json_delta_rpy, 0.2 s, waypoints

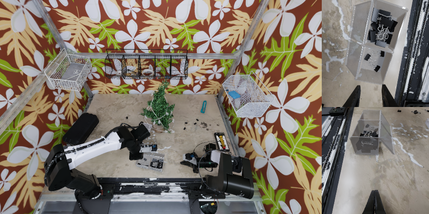R 143 -185 38, 12 87 -48, 99 -14 0, 0. L 163 61 118, 0 -18 -98, -100 -3 1, 28. Camera -116 -51 891, 64 0 -77, 0 -100 0

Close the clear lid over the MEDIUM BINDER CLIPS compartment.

{"right": {"position": {"x": 15.9, "y": 40.8, "z": -11.3}, "rotation": {"roll": 0.2, "pitch": 0.0, "yaw": -0.1}}, "left": {"position": {"x": 15.5, "y": 62.5, "z": 3.4}, "rotation": {"roll": 4.1, "pitch": 0.3, "yaw": 13.3}, "grip": 0.30}}
